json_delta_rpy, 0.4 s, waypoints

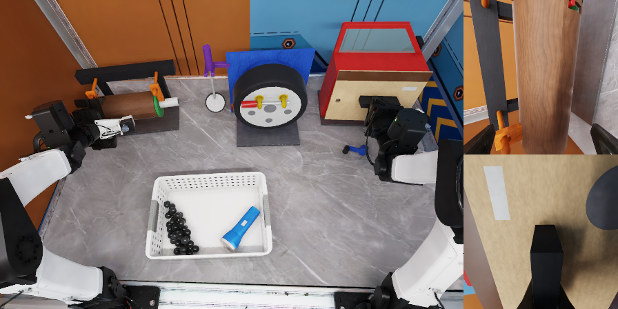R 514 -367 124, 99 -5 -16, -16 1 -99, 16. L 460 393 143, 87 -6 -48, -49 -7 -87, 98. Camera -5 -11 720, 50 7 -86, 3 -100 -6

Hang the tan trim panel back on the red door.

{"right": {"position": {"x": -0.1, "y": 0.7, "z": -0.2}, "rotation": {"roll": 0.1, "pitch": -2.4, "yaw": 0.0}, "grip": 0.00}, "left": {"position": {"x": -0.5, "y": 0.1, "z": -0.7}, "rotation": {"roll": 0.1, "pitch": 0.0, "yaw": 0.2}}}
